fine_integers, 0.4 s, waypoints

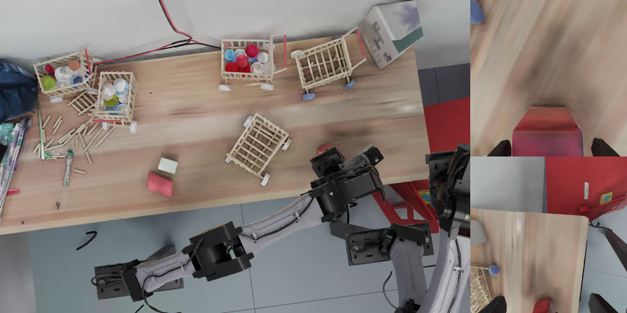R 164 -389 227, 33 -24 -92, -95 -7 -32, 68. L 216 -199 70, 44 -26 -86, -84 -46 -29, 67. Camera 162 63 1474, 7 -2 -100, -13 -99 1
16428,-38852,22666,-21621,21050,-6265,6815,21646,-19935,6970,-25405,16148,-8237,6693

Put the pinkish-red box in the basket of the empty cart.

16415,-38882,22669,-21621,21050,-6263,6912,22204,-20265,6988,-25736,15908,-8702,6058
